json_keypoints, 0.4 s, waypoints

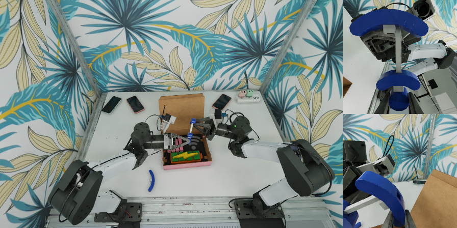R 299 -35 258, 25 96 12, 97 -26 3, 13. L 214 7 250, 0 -100 0, -50 0 87, 23. Camera -128 65 859, 62 0 -78, -2 -100 -2
{"right": {"points": [268.3, -149.9, 243.6, 283.0, -30.4, 257.1, 314.8, -39.0, 258.1]}, "left": {"points": [214.3, 127.0, 249.9, 203.4, 7.0, 268.4, 224.9, 7.0, 231.0]}}

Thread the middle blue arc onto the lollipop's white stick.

{"right": {"points": [266.4, -150.8, 249.0, 283.0, -32.1, 263.9, 308.1, -38.7, 265.3]}, "left": {"points": [214.1, 127.0, 249.3, 204.4, 7.0, 264.8, 222.4, 7.0, 233.0]}}
